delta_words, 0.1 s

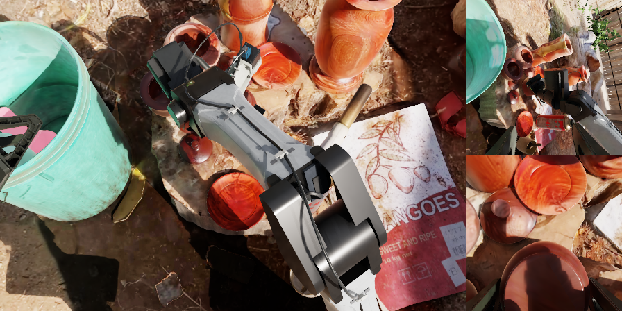R 0 749 376, 29 84 46, 84 1 -55, 85. L -247 502 217, 51 42 75, 57 -82 7, 55. Camera 806, 0 94 35, 100 0 0

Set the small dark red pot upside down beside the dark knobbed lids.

R right 5 down 8 away 2 tipaway 1 tipright 1 close 11 L right 0 open 1
